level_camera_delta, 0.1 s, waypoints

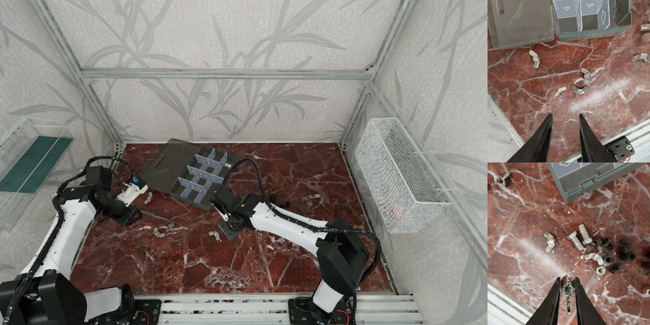R -43 780 358, -20 94 28, 75 -3 66, 18. L -370 736 383, 18 93 32, 86 0 -50, 34. Camera 888, 0 77 64, 100 0 0

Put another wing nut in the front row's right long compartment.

R490480540507501508482 L500501500500500500499
